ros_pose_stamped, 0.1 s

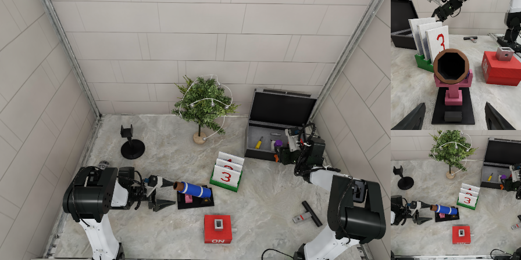R 454 -328 123, 83 21 -52, -25 97 0, 58. L 260 136 77, 10 -99 -13, -99 -11 0, 75. Camera -129 54 922, 65 -1 -76, 0 -100 1
right_pose: {position: {x: 0.4536, y: -0.3282, z: 0.1226}, orientation: {x: -0.106, y: 0.864, z: 0.063, w: 0.488}}
right_gripper: {position: 0.0576}
left_pose: {position: {x: 0.2605, y: 0.1358, z: 0.0772}, orientation: {x: 0.559, y: -0.501, z: 0.490, w: 0.443}}
left_gripper: {position: 0.0754}

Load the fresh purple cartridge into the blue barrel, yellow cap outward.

right_pose: {position: {x: 0.4643, y: -0.3414, z: 0.1115}, orientation: {x: -0.073, y: 0.862, z: 0.043, w: 0.500}}
right_gripper: {position: 0.0578}
left_pose: {position: {x: 0.2603, y: 0.1358, z: 0.0773}, orientation: {x: 0.559, y: -0.501, z: 0.490, w: 0.443}}
left_gripper: {position: 0.0765}
